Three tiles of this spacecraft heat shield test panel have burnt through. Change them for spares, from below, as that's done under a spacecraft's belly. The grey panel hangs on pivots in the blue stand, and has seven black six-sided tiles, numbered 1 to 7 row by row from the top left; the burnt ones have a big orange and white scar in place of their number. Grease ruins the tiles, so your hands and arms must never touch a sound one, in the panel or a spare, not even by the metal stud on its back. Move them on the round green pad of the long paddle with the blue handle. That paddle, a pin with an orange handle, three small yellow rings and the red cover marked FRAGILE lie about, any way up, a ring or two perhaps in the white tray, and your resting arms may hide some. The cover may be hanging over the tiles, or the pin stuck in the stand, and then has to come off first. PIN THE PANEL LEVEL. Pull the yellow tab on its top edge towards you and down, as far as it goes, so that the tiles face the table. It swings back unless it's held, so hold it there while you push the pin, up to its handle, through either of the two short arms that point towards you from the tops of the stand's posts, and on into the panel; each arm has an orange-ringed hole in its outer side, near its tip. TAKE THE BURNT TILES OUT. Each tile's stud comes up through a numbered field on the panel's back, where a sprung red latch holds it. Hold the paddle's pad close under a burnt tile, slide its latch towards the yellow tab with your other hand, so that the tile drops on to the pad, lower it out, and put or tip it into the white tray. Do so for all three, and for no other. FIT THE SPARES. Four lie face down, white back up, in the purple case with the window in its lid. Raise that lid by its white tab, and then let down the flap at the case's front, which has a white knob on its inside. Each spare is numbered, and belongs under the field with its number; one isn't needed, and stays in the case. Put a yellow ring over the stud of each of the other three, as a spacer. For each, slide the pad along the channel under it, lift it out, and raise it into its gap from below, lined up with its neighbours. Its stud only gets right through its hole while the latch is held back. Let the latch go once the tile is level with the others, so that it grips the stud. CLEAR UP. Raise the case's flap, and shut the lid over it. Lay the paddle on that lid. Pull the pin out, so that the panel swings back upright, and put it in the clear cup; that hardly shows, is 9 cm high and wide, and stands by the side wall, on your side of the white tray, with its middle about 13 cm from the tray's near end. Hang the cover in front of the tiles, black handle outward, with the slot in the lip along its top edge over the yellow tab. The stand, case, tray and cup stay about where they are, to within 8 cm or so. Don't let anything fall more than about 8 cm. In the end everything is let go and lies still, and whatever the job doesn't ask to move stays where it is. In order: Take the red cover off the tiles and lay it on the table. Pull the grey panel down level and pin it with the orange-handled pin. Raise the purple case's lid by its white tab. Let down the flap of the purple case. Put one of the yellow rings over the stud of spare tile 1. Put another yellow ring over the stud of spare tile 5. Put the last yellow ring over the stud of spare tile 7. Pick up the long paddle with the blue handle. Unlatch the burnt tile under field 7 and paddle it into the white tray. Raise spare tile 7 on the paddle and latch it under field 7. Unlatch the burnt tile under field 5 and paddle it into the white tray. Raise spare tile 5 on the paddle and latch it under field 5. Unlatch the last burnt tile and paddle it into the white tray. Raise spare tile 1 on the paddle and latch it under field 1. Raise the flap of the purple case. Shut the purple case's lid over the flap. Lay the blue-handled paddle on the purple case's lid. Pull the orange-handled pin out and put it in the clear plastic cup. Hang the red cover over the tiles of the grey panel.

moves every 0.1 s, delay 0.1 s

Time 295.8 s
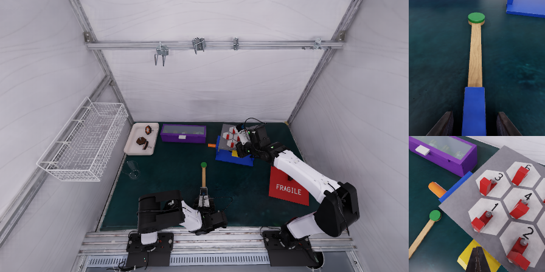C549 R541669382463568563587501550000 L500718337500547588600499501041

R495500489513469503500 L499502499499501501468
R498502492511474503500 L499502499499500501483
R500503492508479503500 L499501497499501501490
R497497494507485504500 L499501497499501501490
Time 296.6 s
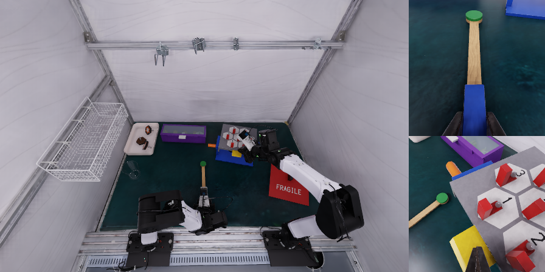C549 R544675379446564555569497572000 L500718337500546589600499500020

R495492497503496503500 L498490497499501497490
R496493497503497503500 L499478498501501492490
R498494498502498502500 L503466498502501487490
R499497500 L505460501503502485490
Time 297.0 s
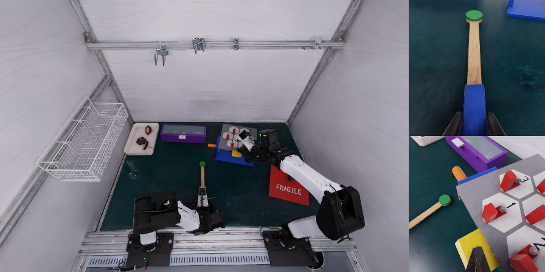C549 R543673378442561554567497575000 L499715336502546589600496500020

L505461502503502485490
L496471510502502491490
L489477519501502495490
L484479528501502499490
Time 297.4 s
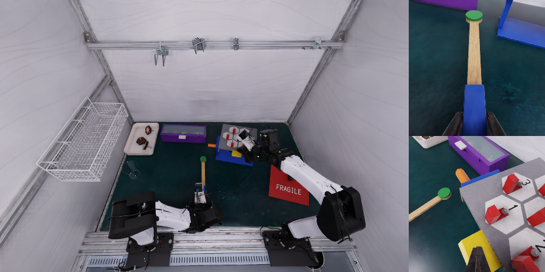C549 R542673378441560554566497575000 L498705338508544590599484499020

L485477531502504499490
L495479523502506498490
L499477522503508498490
L499475525503509498490
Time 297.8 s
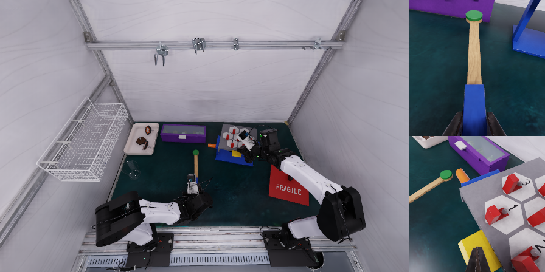C549 R542673378441560554566497575000 L489701347505545589599487501020

L497471529504509497490
L499468530505510497490
L505469527506513497490
L508469526506514497490
